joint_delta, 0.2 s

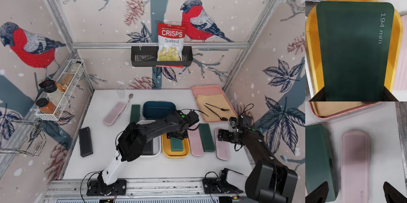R joints -22 67 39 -40 -2 -7, 240 -389 90, 37 -9 -93, -23 -97 0, 90. L joints -60 125 111 -68 -10 -59, 252 -75 110, 21 -2 -98, -1 -100 2, 69. Camera -128 74 882, 64 -1 -77, -2 -100 1

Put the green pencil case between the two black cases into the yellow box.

R500500500500500500501 L499511504501484501459
